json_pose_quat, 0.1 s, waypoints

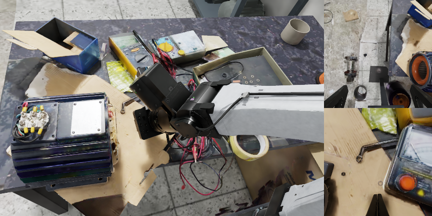R 294 -90 47, 46 17 -87, 18 -98 -10, 3. L 278 342 303, 47 -1 -89, -1 -100 0, 95. Camera 37 7 555, 47 -24 -85, -26 -96 13
{"right": {"position": [0.294, -0.090, 0.047], "rotation": [0.071, -0.964, -0.074, -0.244], "gripper": 0.003}, "left": {"position": [0.278, 0.342, 0.303], "rotation": [0.002, 0.971, -0.004, 0.240], "gripper": 0.095}}

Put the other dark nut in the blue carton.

{"right": {"position": [0.292, -0.092, 0.044], "rotation": [0.003, -0.989, -0.028, -0.148]}, "left": {"position": [0.278, 0.342, 0.304], "rotation": [0.003, 0.971, -0.004, 0.240]}}
